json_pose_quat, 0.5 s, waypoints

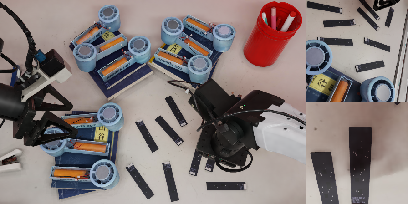R 187 -156 46, 3 3 -100, -37 -93 -4, 31. L 219 152 195, 0 -77 -64, -86 -32 39, 75. Camera -2 -3 711, 44 -2 -90, -2 -100 1
{"right": {"position": [0.187, -0.156, 0.046], "rotation": [0.020, -0.982, 0.189, -0.012], "gripper": 0.031}, "left": {"position": [0.219, 0.152, 0.195], "rotation": [0.367, 0.786, -0.451, 0.209], "gripper": 0.075}}

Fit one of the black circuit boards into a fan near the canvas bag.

{"right": {"position": [0.187, -0.156, 0.009], "rotation": [-0.001, -0.982, 0.189, 0.004]}, "left": {"gripper": 0.074}}
